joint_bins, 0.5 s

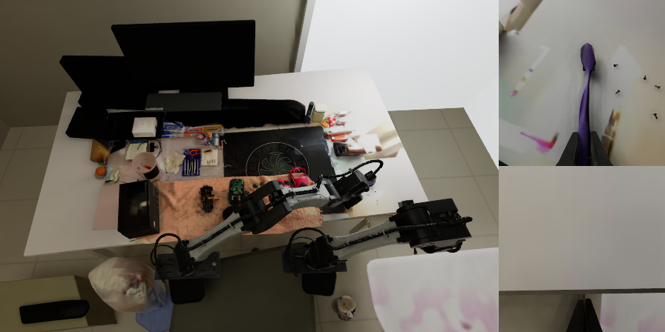R joints -85 127 67 -29 -37 -88, 130 -557 -52, 60 4 -80, 6 -100 -1, 2. L joints -70 147 115 -13 -5 -3, 238 -397 21, 32 -63 -71, -90 -43 -3, 11. Camera -148 12 968, 48 -2 -88, -4 -100 0

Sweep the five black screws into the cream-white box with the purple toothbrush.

128 128 128 128 128 128 1 128 128 129 117 128 127 0
